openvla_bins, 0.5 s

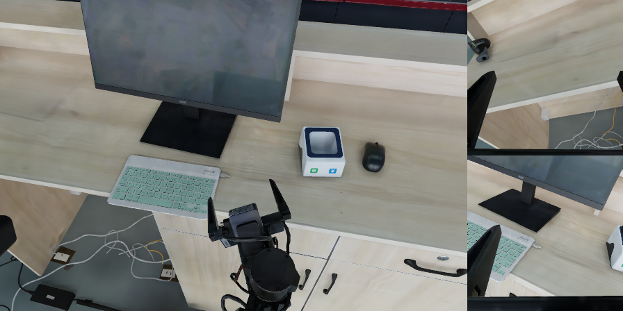R 15 70 604, -21 -79 58, 96 -29 -4, 106. L -566 50 650, 14 -72 68, 92 35 17, 106. Camera 690, -1 -64 -77

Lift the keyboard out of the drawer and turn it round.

124 123 134 132 133 98 155 175 129 141 134 99 162 156
